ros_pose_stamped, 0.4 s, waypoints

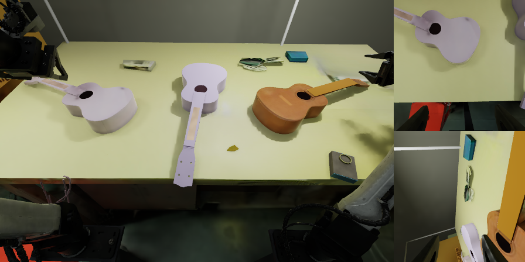R 523 -582 209, 88 33 -33, -33 -8 -94, 51. L 278 348 311, 50 1 -87, 1 -100 0, 80. Camera -85 -3 553, 65 1 -76, 2 -100 0
right_pose: {position: {x: 0.5228, y: -0.5817, z: 0.2087}, orientation: {x: -0.662, y: 0.478, z: -0.320, w: 0.480}}
right_gripper: {position: 0.0510}
left_pose: {position: {x: 0.2778, y: 0.3481, z: 0.3111}, orientation: {x: -0.966, y: -0.002, z: -0.258, w: 0.003}}
left_gripper: {position: 0.0798}

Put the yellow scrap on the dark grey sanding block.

right_pose: {position: {x: 0.5567, y: -0.4113, z: 0.1901}, orientation: {x: -0.699, y: 0.540, z: -0.174, w: 0.434}}
right_gripper: {position: 0.0497}
left_pose: {position: {x: 0.2778, y: 0.3481, z: 0.3114}, orientation: {x: -0.966, y: -0.002, z: -0.258, w: 0.002}}
left_gripper: {position: 0.0801}
